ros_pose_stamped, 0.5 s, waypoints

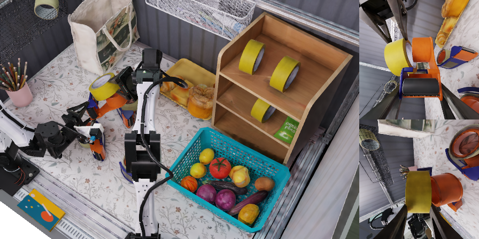R 353 73 246, -11 84 -54, 0 -54 -84, 42. L 261 126 166, 100 2 0, 0 -27 -96, 60. Camera -249 -593 1248, 49 33 -81, 55 -83 -1
right_pose: {position: {x: 0.3525, y: 0.0732, z: 0.2456}, orientation: {x: -0.876, y: -0.025, z: 0.050, w: 0.480}}
right_gripper: {position: 0.0417}
left_pose: {position: {x: 0.2614, y: 0.1259, z: 0.1658}, orientation: {x: -0.568, y: 0.423, z: -0.560, w: 0.431}}
left_gripper: {position: 0.0603}

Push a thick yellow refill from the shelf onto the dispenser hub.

right_pose: {position: {x: 0.3601, y: 0.0633, z: 0.2408}, orientation: {x: -0.877, y: -0.024, z: 0.034, w: 0.479}}
right_gripper: {position: 0.0000}
left_pose: {position: {x: 0.2615, y: 0.1255, z: 0.1652}, orientation: {x: -0.567, y: 0.425, z: -0.559, w: 0.431}}
left_gripper: {position: 0.0191}
